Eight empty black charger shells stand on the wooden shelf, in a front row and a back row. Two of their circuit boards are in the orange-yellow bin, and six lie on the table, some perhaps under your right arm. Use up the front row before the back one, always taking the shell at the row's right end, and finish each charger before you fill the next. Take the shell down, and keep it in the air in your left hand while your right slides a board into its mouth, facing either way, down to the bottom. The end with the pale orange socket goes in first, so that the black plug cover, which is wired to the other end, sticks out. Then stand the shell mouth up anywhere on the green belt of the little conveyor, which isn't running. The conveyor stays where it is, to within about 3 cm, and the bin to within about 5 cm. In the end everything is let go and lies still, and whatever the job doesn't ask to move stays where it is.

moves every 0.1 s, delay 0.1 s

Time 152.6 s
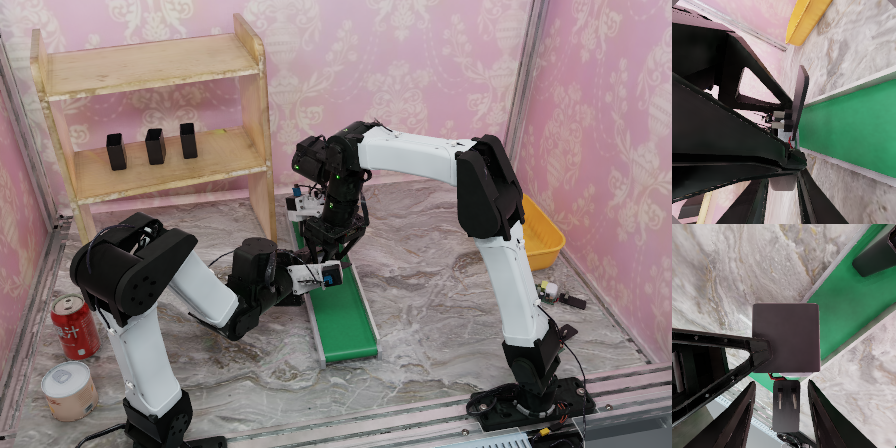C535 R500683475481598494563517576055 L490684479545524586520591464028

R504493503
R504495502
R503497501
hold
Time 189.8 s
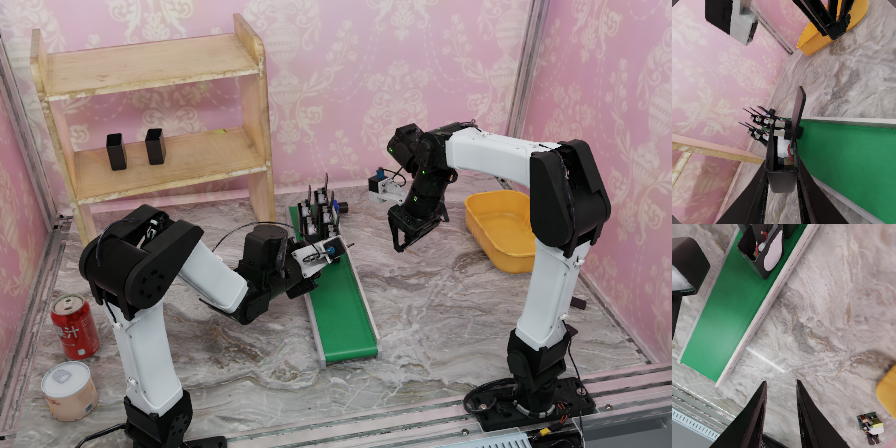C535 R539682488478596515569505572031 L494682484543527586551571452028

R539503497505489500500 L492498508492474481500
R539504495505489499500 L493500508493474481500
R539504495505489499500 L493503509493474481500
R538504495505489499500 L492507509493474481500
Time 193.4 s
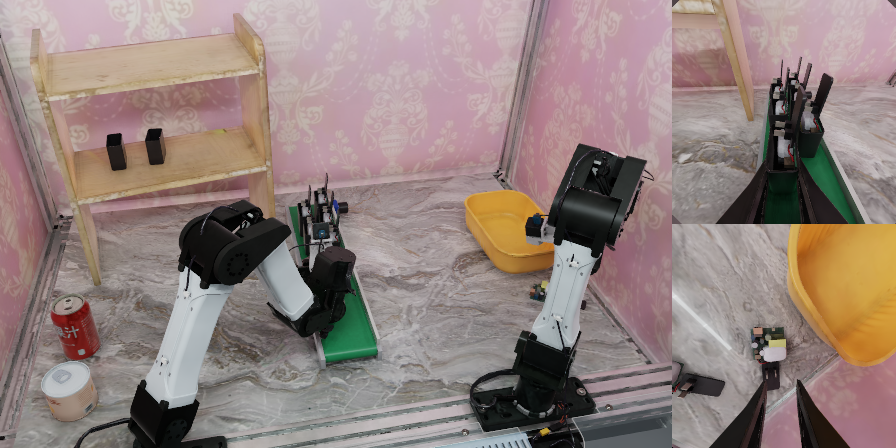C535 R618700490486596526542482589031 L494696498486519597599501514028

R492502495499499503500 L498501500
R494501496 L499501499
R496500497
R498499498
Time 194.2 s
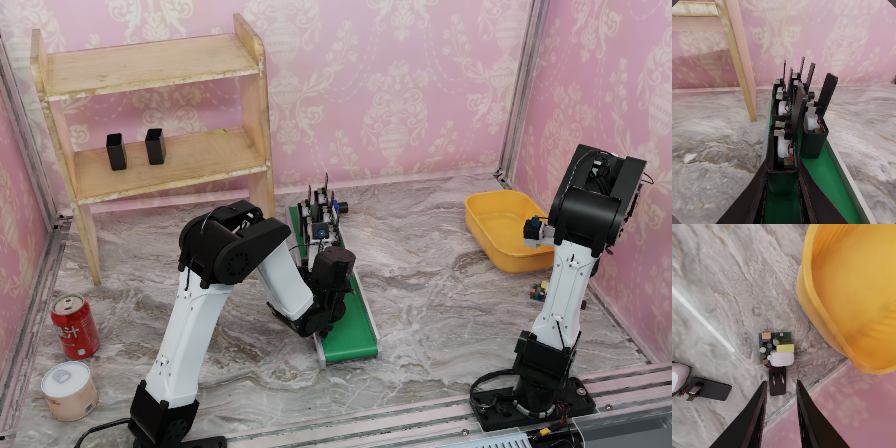C535 R616701489483595525542485589031 L493696498485519597599502515028

hold
R500499500501500500532 L500500500500500499519
R500499500501500500532 L500500500500500500519
R500499501501500500518 L500501500500500500512
R501498501
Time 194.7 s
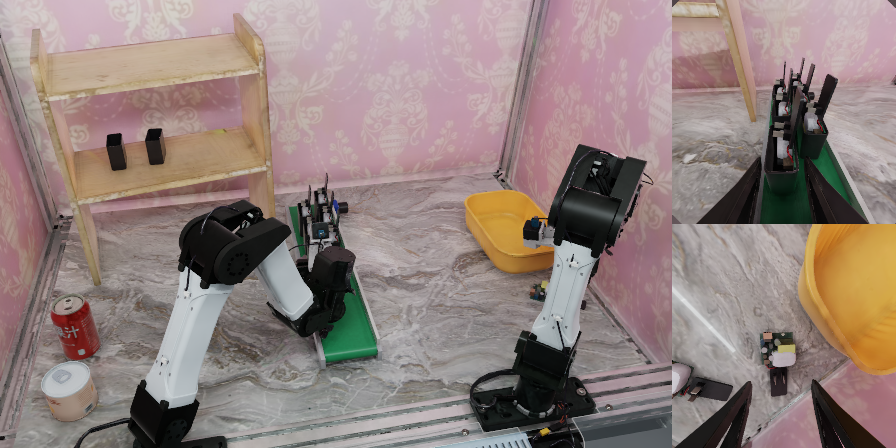C535 R616701488483595525542485589063 L493695498485519597599501515045

R501499501
R501499501
R500507502496500501500
R499515502492500503500
R499518502490500504500 L501487496
R500518502490500504500 L501472492
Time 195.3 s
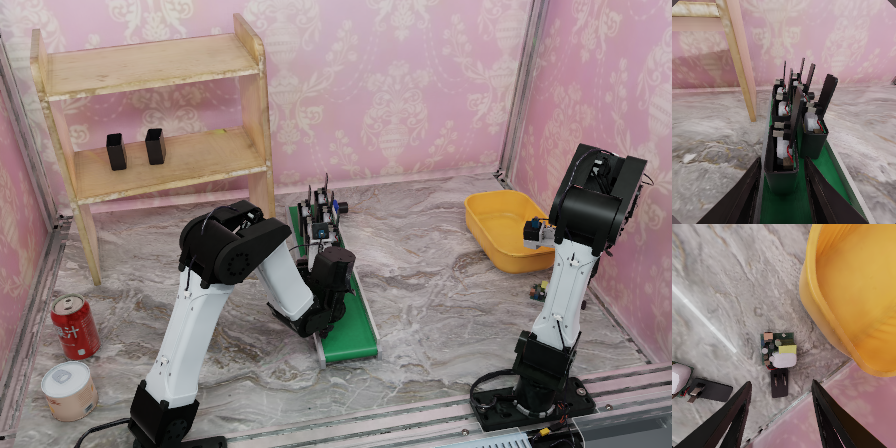C535 R616704488480596521542489590064 L493696498485519597599502515045

R500514502492500502500 L501458489
R500511502494500501500 L500445487
R500511502495500500500 L500444486
R501510502495501500500 L498451486
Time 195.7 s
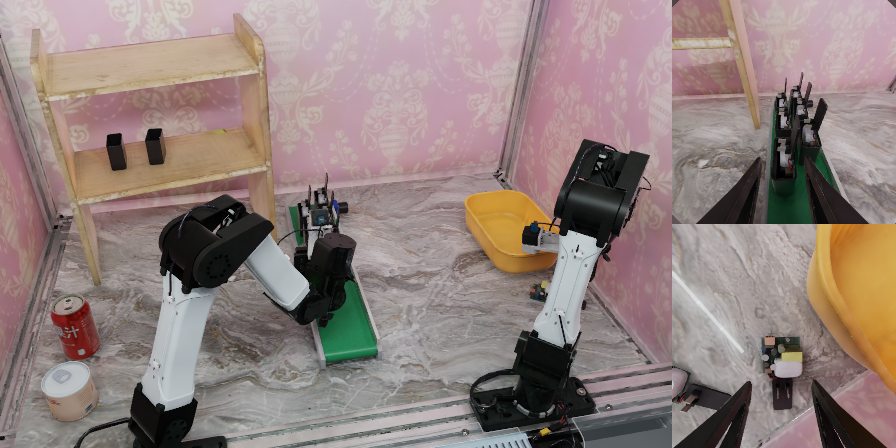C535 R615707488477596516542495591064 L493683495485518597599501515045

R501511502496501499500 L486462491
R502512503496501499500 L474469495
R502513503497501499500 L464476499
R501514502497501499500 L457483501498502500500
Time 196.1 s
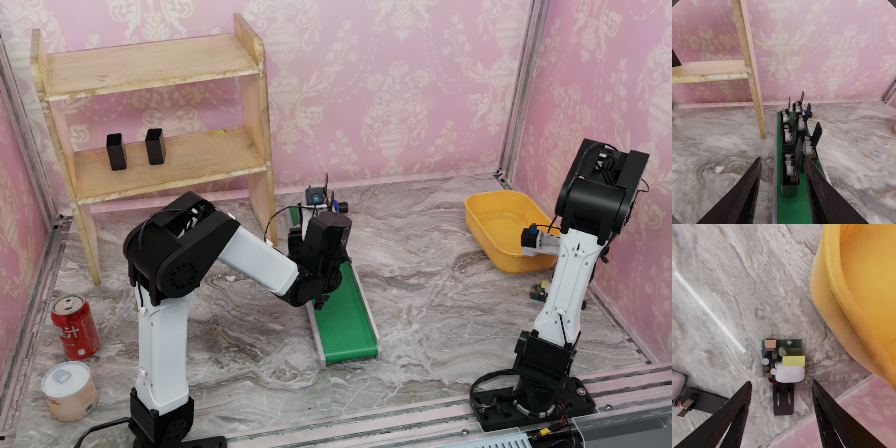C535 R615709489477596515542496591064 L485671493482517597598501518045

R501515502497501499500 L458487502498504501500
R499516500497501499500 L462486502499505501500
R499515499496501499500 L465484502499506501500
R499512498496501499500 L466484502500506500500
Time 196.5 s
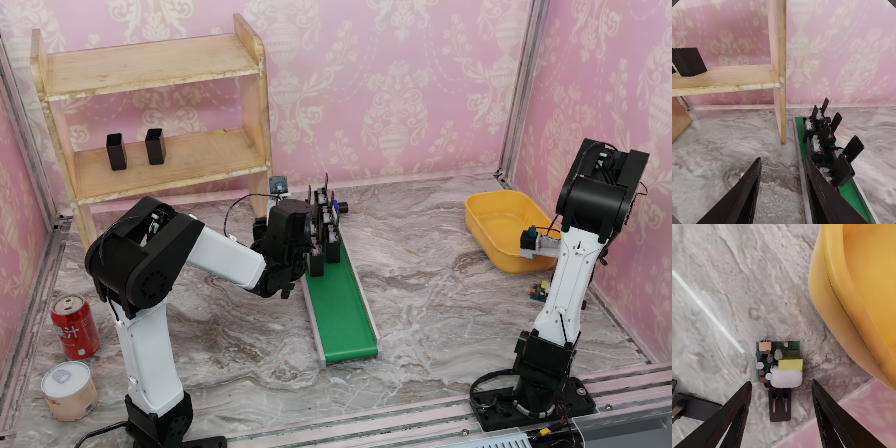C535 R615711489477596515542495591064 L471668495481518596598501519045

R500509499497501499500 L465484502500506500500
R500509499497501500500 L465485501499506500500
R500509498496501500500 L466485501499507501500
R500508498496501500500 L467486501499507501500
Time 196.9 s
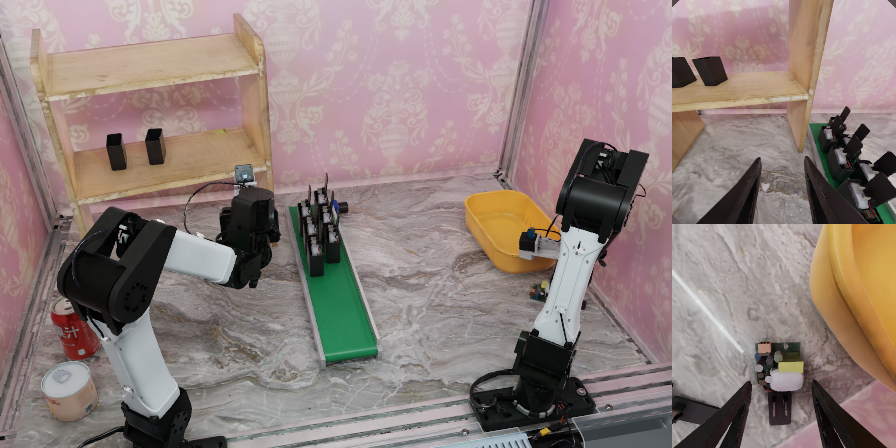C535 R615711490477596515542495591064 L456663496480518596598500520045

R500507498497501500500 L468487501499507501500
R500503499 L469488501499508501500
L469488500499508501500
L469486500500508500500
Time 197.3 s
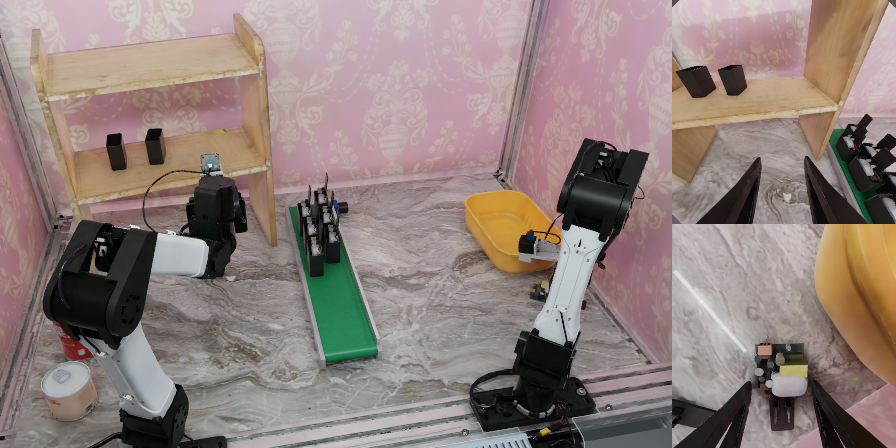C535 R615713489478597513542497591064 L442660498480519596598501521045

L471484501500508500500
L472482502501508500500
L472478503502508500500
L471472504503508500500
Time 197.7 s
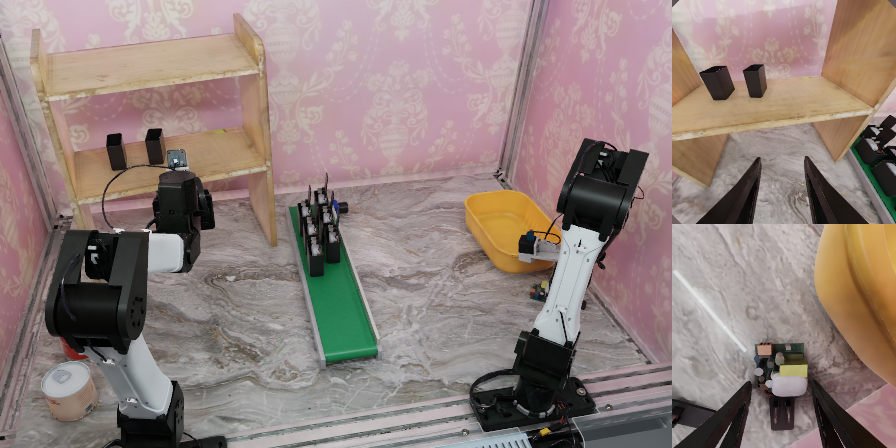C535 R615713489478597513542497590064 L426659499480521596598501521045

L472471506504508500500
L473471509503509500500
L479477517502509500500
L483484524501509500500
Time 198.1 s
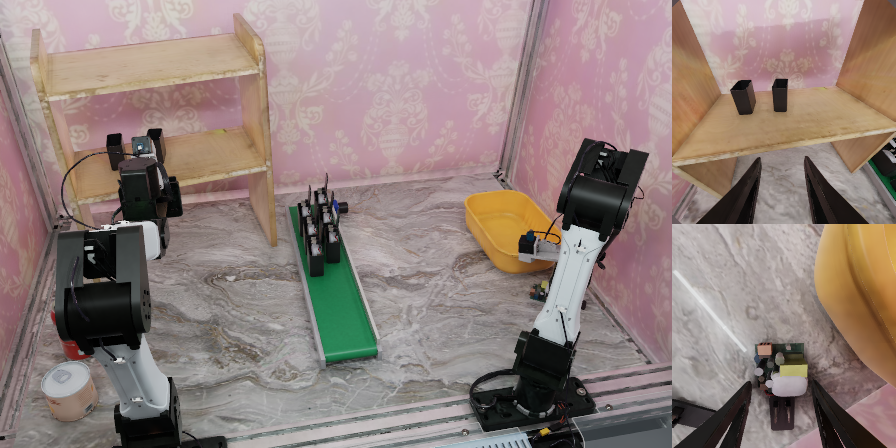C535 R615713489478597513542497590064 L414652501480519596598500520045

L492490527501508500500
L497492526501507500500
L502490523502506501500
L502487521503505501500
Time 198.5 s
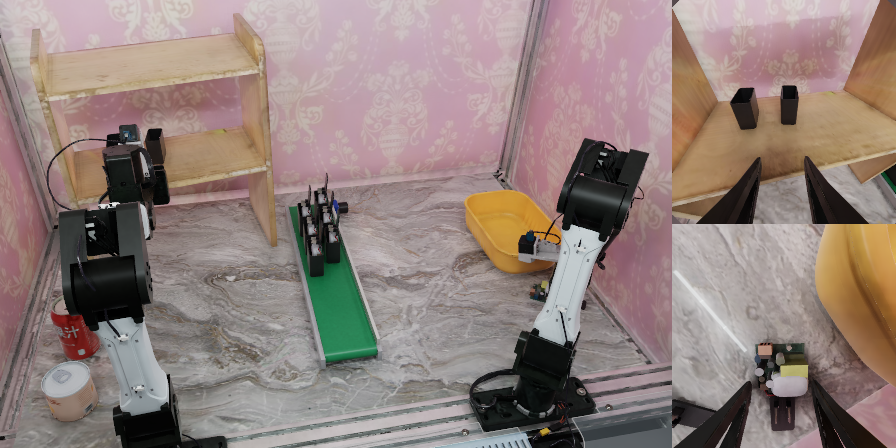C535 R615713489478597513542498590064 L410653510484521596599500516045

L502487517503504501500
L503487515503503501500
L503487512503503501500
L504487511503503501500
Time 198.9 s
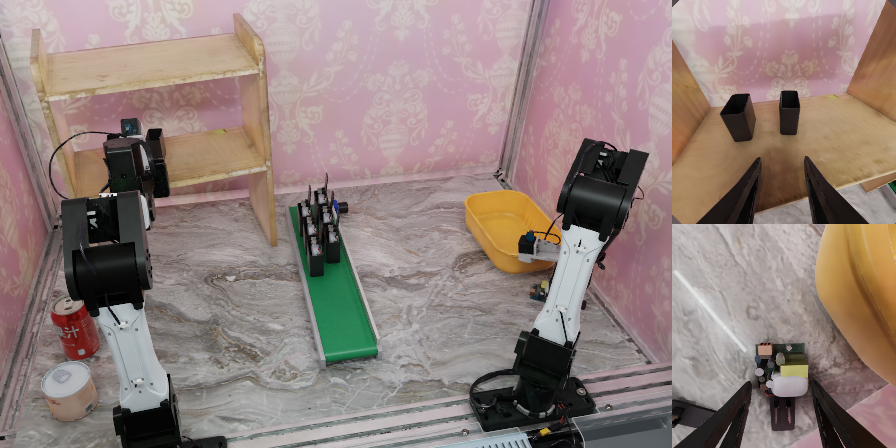C535 R615713489478597513542498590064 L409653515485521597599500516045

L504488507503503501500
L504489507503503501500
L503489508502503501500
L503488510503503501500
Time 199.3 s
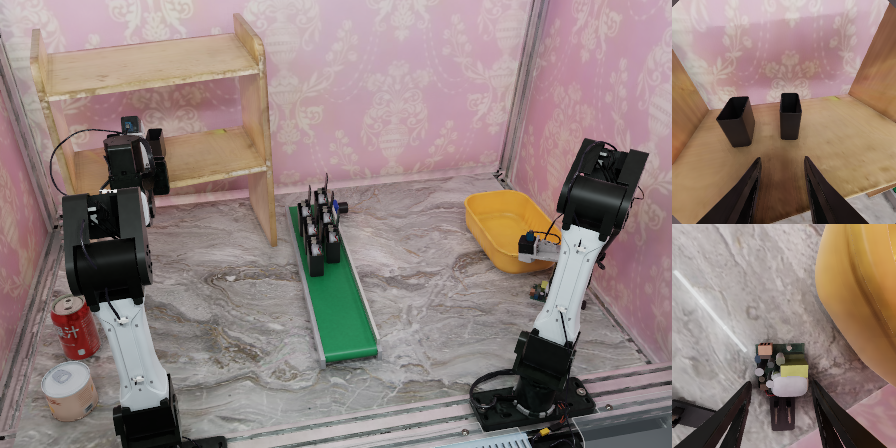C535 R615713489478597513542498590064 L409653517485521597599500516045

L504487511503503501500
L505489507503503500500
L505489504503503500500
L505488502503503500500
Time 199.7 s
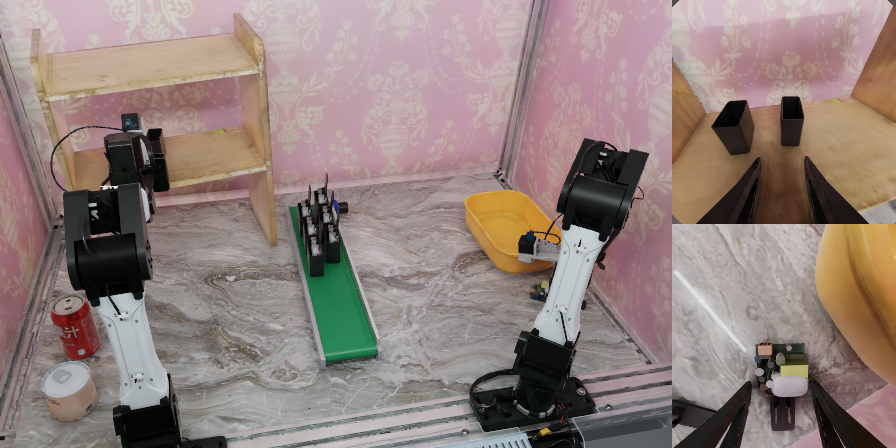C535 R615713489478597513542498590064 L408653519485521597599500516045

L505488502503503500500
L505488502503503500500
L505488502503503500500
L504489501502502500500
L504492501
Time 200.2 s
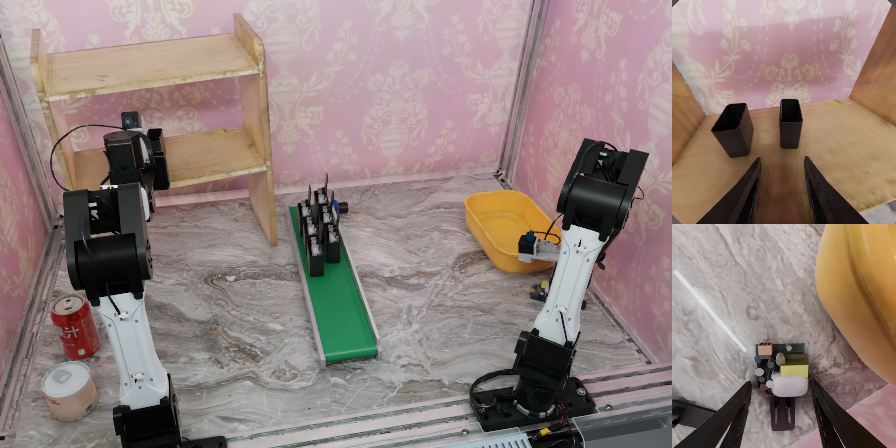C535 R615713489478597513542498590064 L408651520486519597599500515045

L503495500
L502498499
L502499499
hold
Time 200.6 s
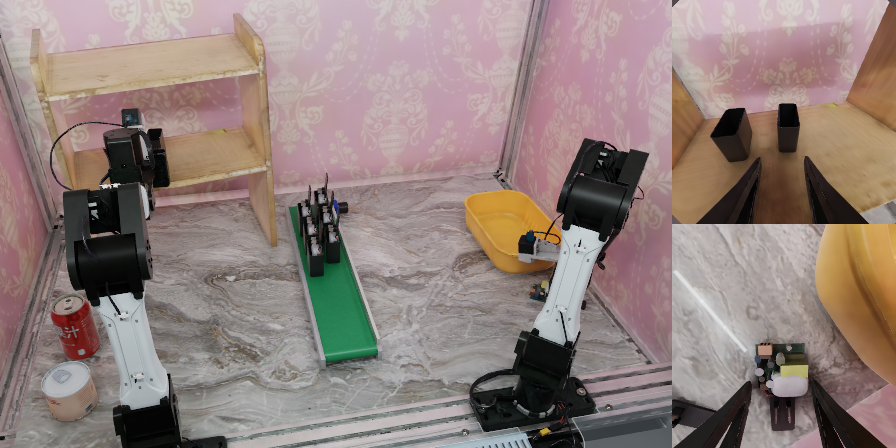C535 R615713489478597513542498590064 L409650520486519597599500514045

hold
L500498499
L500498499
L500497499
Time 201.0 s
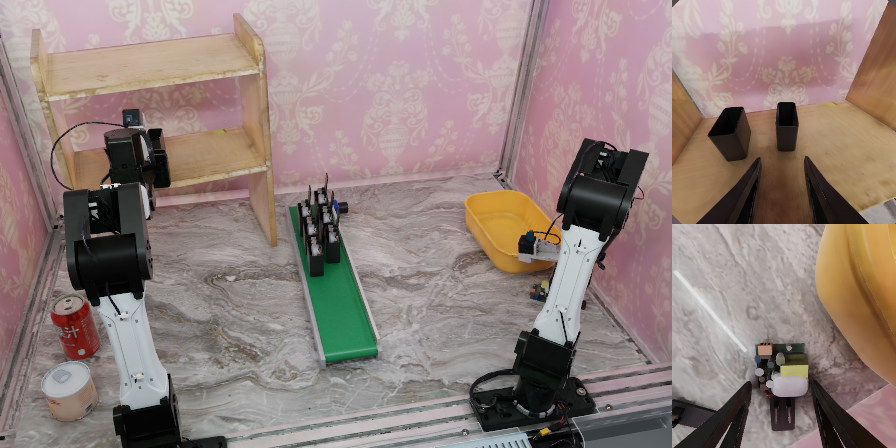C535 R615713489478597513542498590064 L409650520487519597599500514045

L499497499
L499497499
L499497499
L499497499
L499498499
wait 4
R500500500500500500494 L501500507500500501511
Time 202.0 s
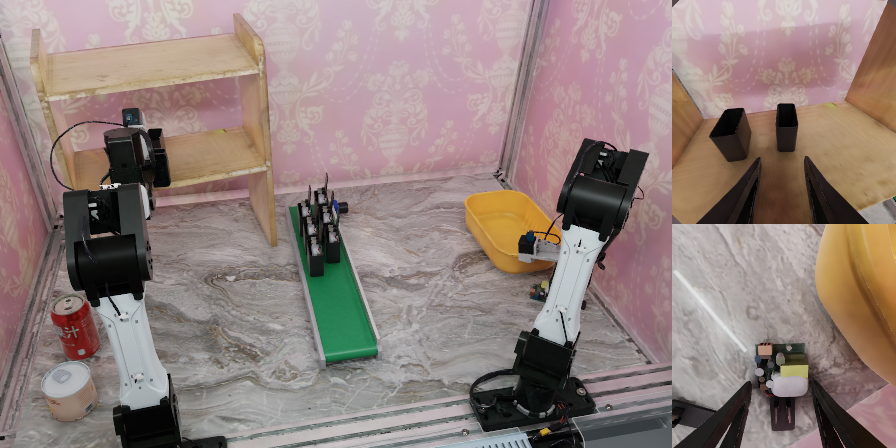C535 R615713489478597513542498590064 L409650520487519597599500514045

R500500501500500500494 L502501515500501500511
R500500500500500500488 L502501520500501500506
R500500501500500500488 L502508522
R500500501500500500488 L501518520497500500500
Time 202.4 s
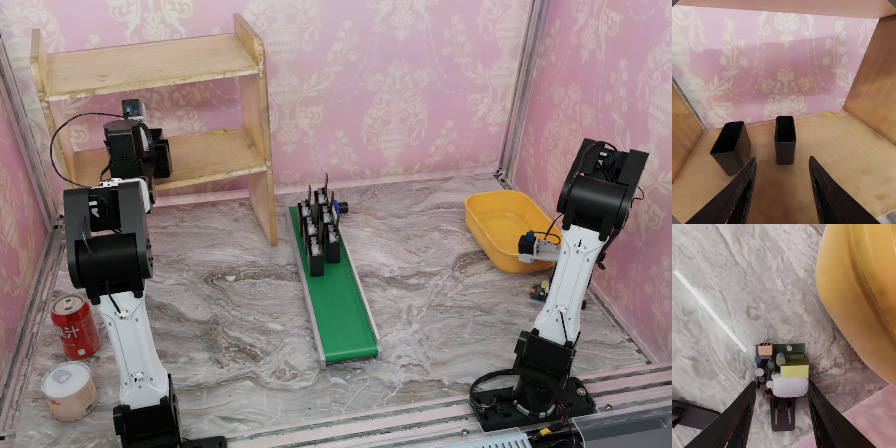C535 R615713489478597513542497590049 L410645524488515598599500512055

R500500500500500500488 L500520518496500499500
R500500500500500500494 L499517516497500499500
R500500500500500500494 L499514515
R500500500500500500494 L499514514
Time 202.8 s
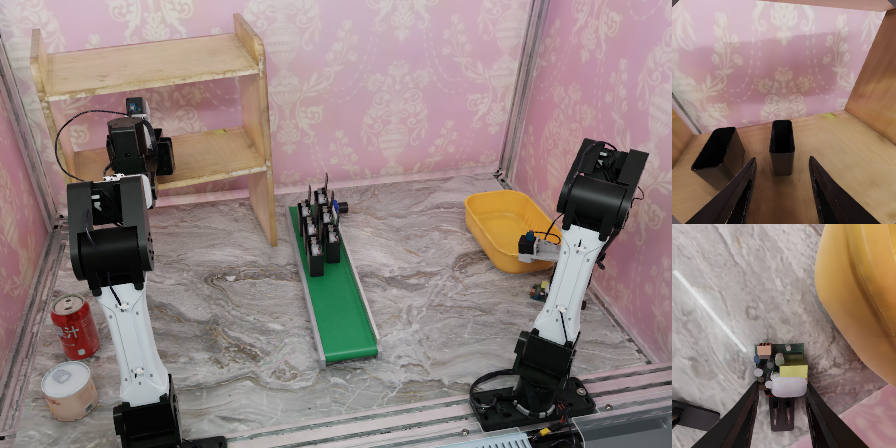C535 R615713489478597513542497590048 L410646527488516598599500512056

R500500500500500500504 L499515514497500500500
L499516514497500500500
L500516514496500500500
R500490500 L500517511496500499500
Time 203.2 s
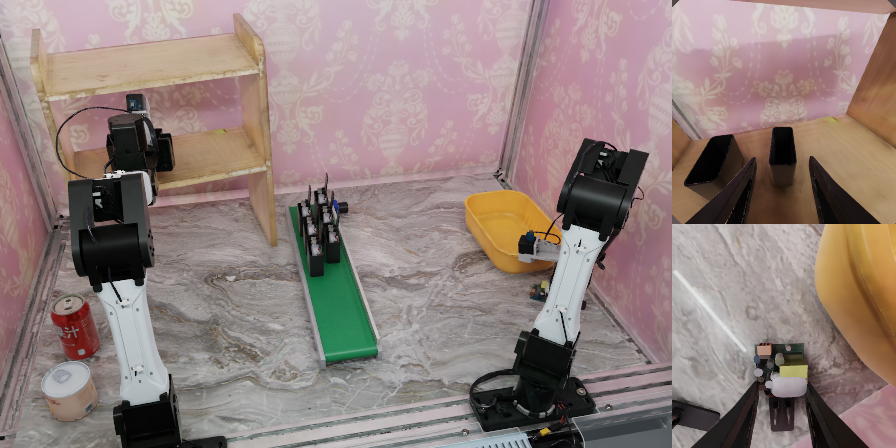C535 R615713489478597513542497590048 L409646530488515598599501512056

R500482500 L500517508496500499500
R500477500 L500518506496500499500
R501477503 L500519506496500499500
R502476503 L500519506496500499500
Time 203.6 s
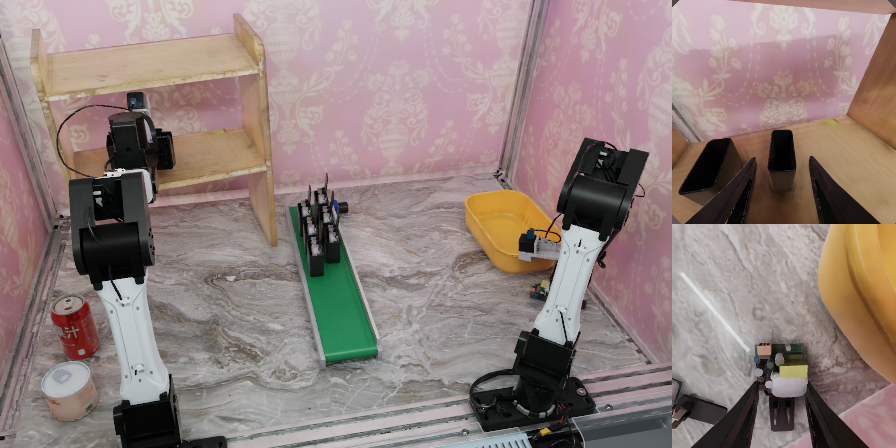C535 R615711488476596511543500591048 L409646530488515598599501512056

R502476503 L500519506496500500500
R502476503502500498500 L500516505496500500500
R503476504503500498500 L500509503
R502477504503500498500
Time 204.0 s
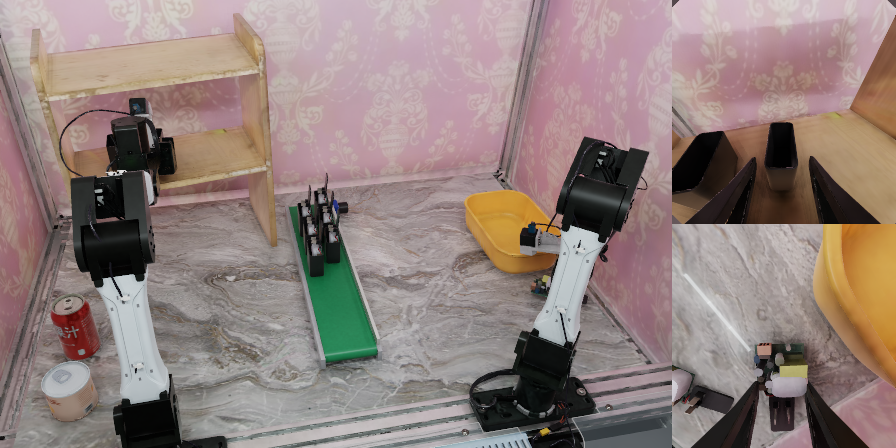C535 R615708488476596510542501591048 L409651532489519597599500511056

R502478503503500498500 L500497500
R502478503503500498500
R503480503503500497500
R503483504503500497500
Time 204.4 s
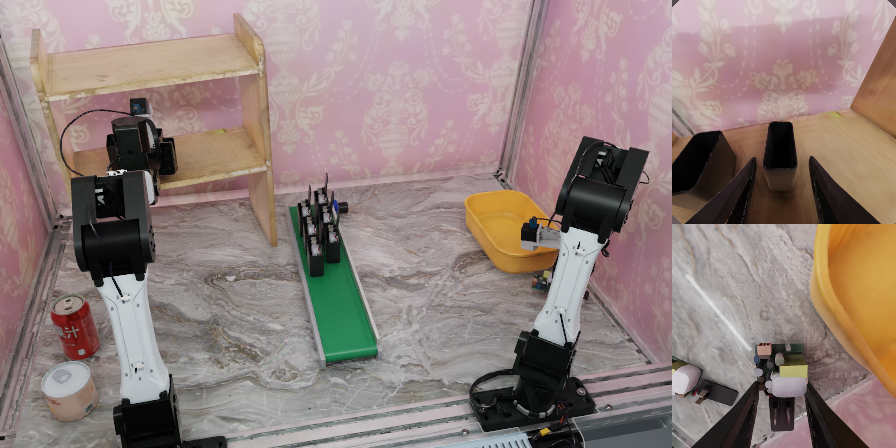C535 R615705488476596510542501591048 L409651532489519598599500511056

R503485504503500497500
R503486504503500497500
R504487504503500497500
R504487504504501497500
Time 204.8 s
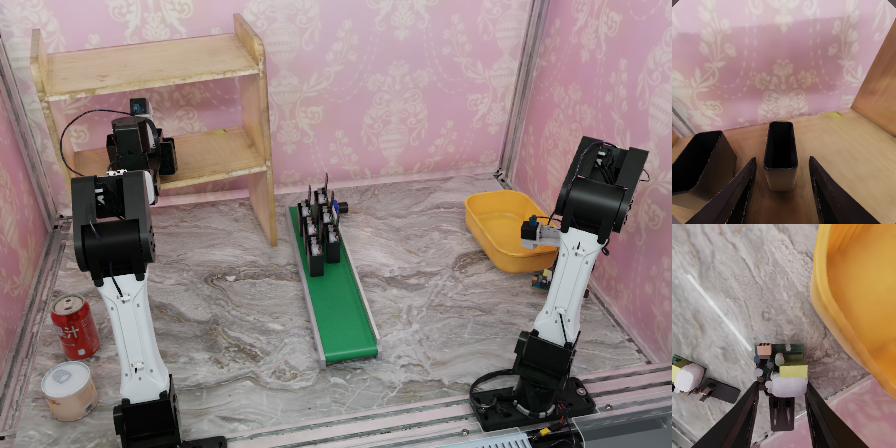C535 R614704488475596510542502591048 L409651532488519598599500512056

R504489504503501497500
R503493502
R502498501
hold
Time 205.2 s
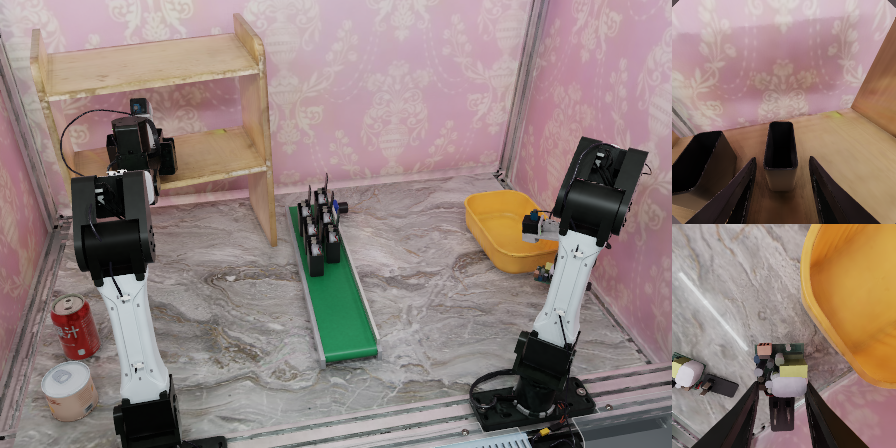C535 R615701489478597513543497590048 L409651532488519597599501512056

hold
hold
hold
R487498496498501500500 L500499500501500500494
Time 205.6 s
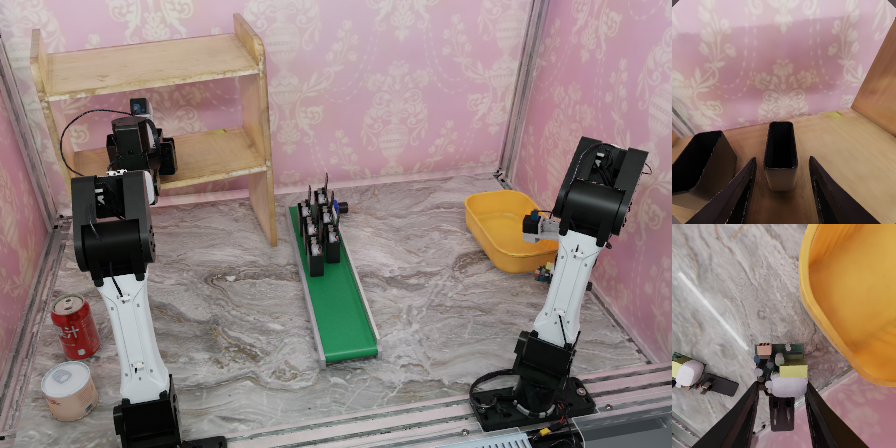C535 R616701489478597513543498590048 L409651532488519597599501512056

R473494492497502500500 L500500500501500500494
R462491488496503500500 L500499500501500500488
R458491484495505500500 L500499500501500500488
R460493483493507500500 L500500500501500500488
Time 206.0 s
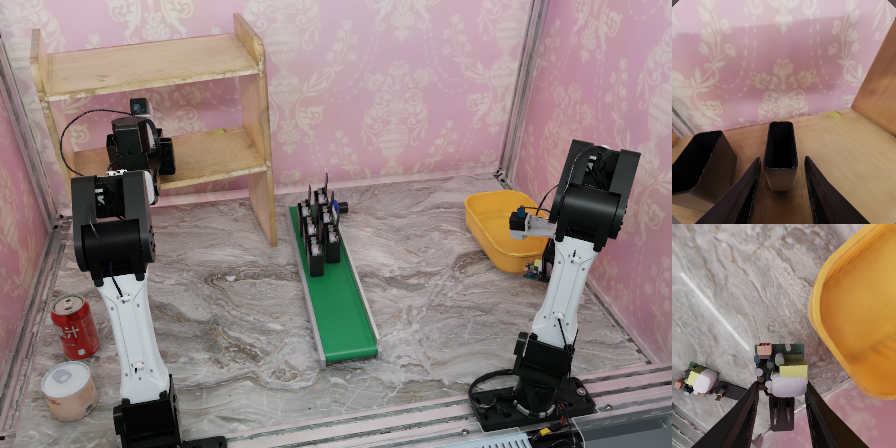C535 R606697488480597512542498591048 L409651532488519597599501512041

R461495482492508500500 L500500500501500500488
R462496482492508500500 L500500500500500500488
R462496482492509499500 L500501500500500500488
R463495482492509499500 L500502500499500499488
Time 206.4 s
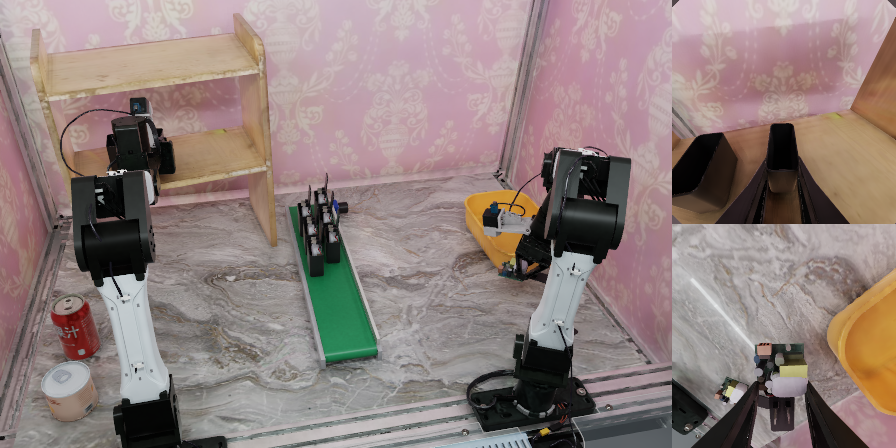C535 R592694485481598508545502589048 L409650532488518598599501512028

R463495482492509499500 L500502499499500499494
R464495482492510499500 L500502499499500499494
R464495482492510499500 L500502500499500499494
R464495483493510499500 L501498487500500500504
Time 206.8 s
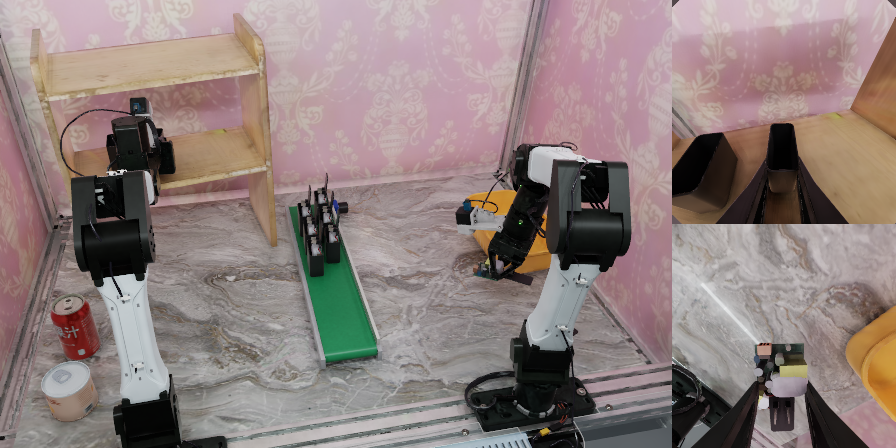C535 R579691480483598503548506587048 L409650532488518598599501512028

R465493485493510499500 L503493474
R465492487494510498500 L504493461
R465490490495510498500 L504493455
R464489491496510498500 L504493454
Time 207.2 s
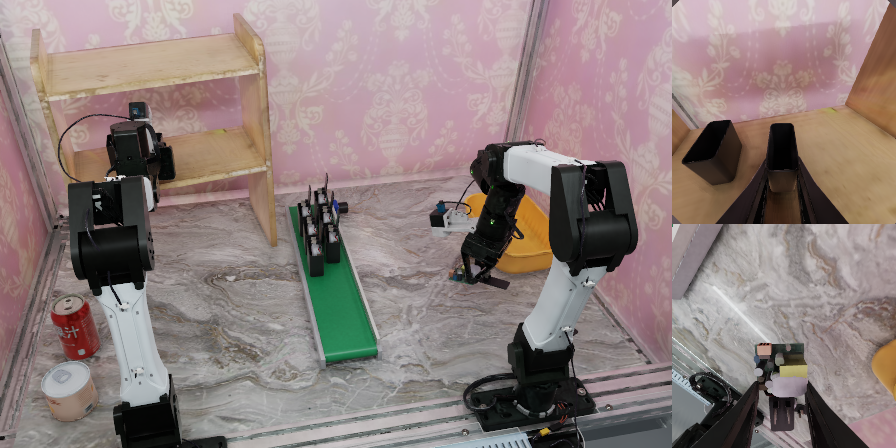C535 R566689475484599497552511585048 L411649523488519598599501512028

R464489491495510498500 L504493455
R464491491494510498500 L502494455
R463492492494510498500 L502494456
R463494492494510498500 L507498457501505504500
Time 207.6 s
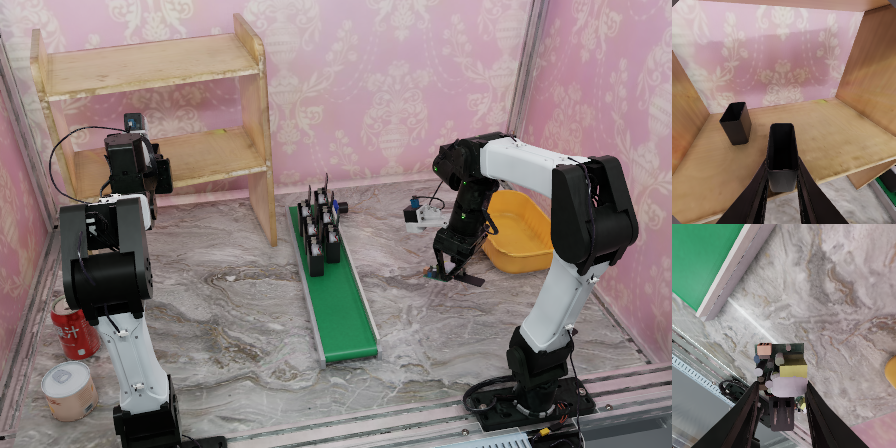C535 R553684471486599494556513582048 L413648508487518598599501513028

R463493492494510498500 L511501458503509509500
R462493492494510498500 L521507465504514514500
R461493492494510498500 L530509472506517517500
R460493491493509499500 L538508481508519519500
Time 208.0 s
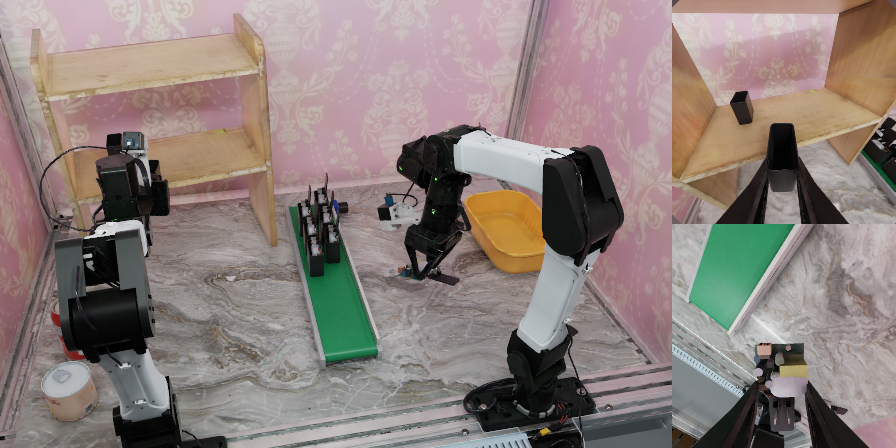C535 R541681468488599490560515578048 L418651495494516598600509504028

R460493490493509499500 L542507486510520520500
R460493490493509499500 L544505489511520521500
R460493489493508499500 L544504490512520521500
R462494490493508499500 L544503489513520521500
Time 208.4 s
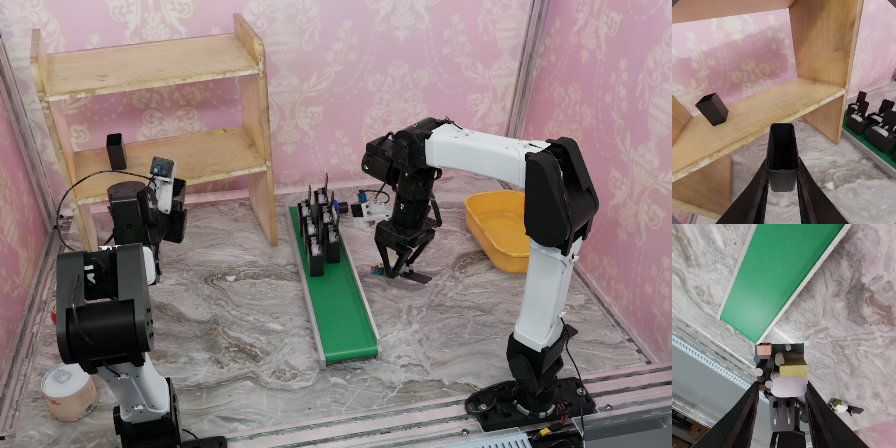C535 R526677464488598486565519574048 L431659491512512598595528485028

R464495490493507499500 L544502489513520521500
R468498493494507498500 L544504488513520521500
R471500495495506498500 L543507489512519521500
R476503498496505499500 L543512489511519521500
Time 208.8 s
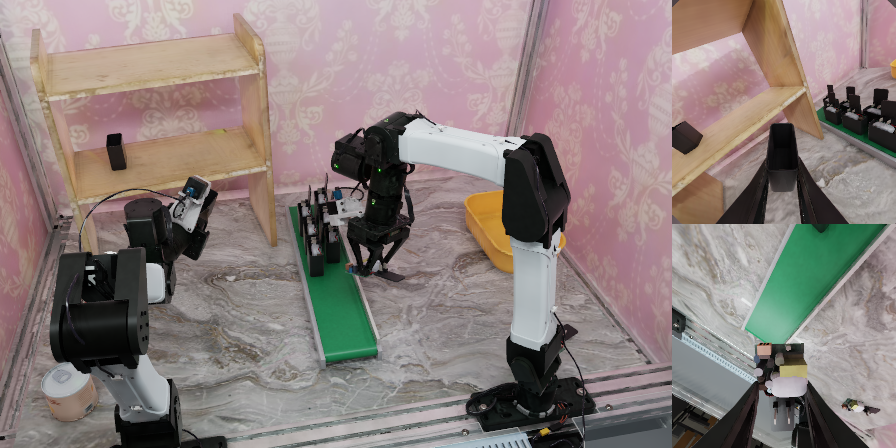C535 R517675462488598483568520570048 L443662488527508596585545472028

R480505500496503499500 L543515489510519521500
R483506502497502500500 L542515488511519521500
R484507503 L542515487511519520500
R485508503 L541515487511519520500
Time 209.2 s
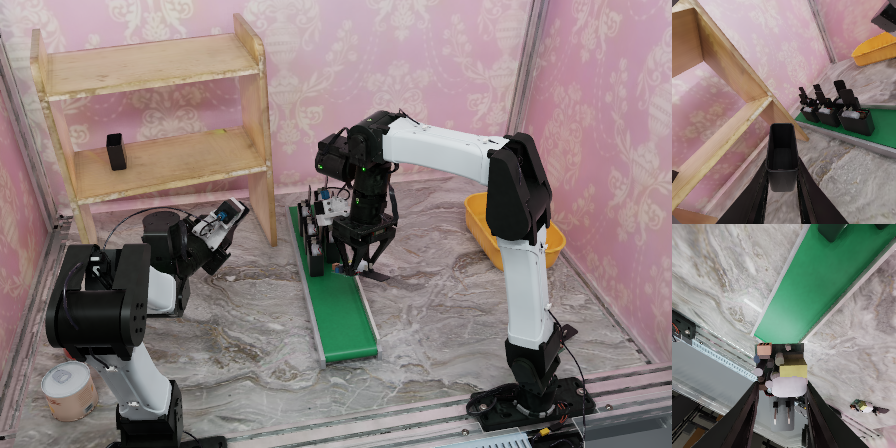C535 R512675462489598481570521568048 L458668485545508589566564461028

R486507503 L542516487510519520500
R486508504 L541516487510518520500
R487508504 L541519486509518520500
R487508505 L539520487509518519500
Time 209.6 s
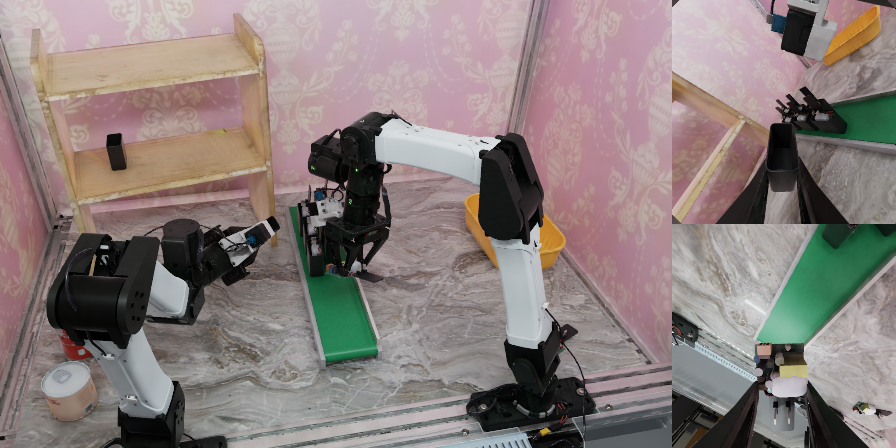C535 R510676462489598481571521568048 L471673481559512580544578456028

R486508505 L537521487508517519500
R488507504 L532518489507515516500
R491507503 L529514490507514514500
R493506503 L524512493506512512500
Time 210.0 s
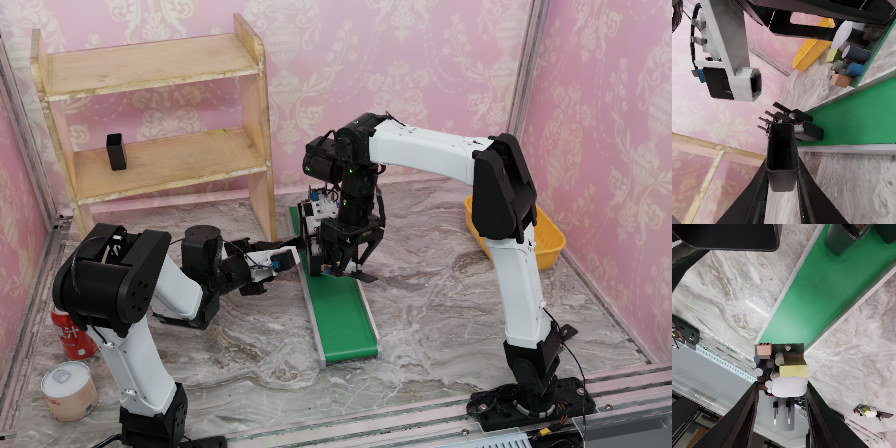C535 R508677463489598481571521567048 L480679478567517572526586456028

R493506503 L521510495505510511500
R493506503 L518508497504509509500
R494506503 L515507497503508507500
R494505502 L512508498501506506500
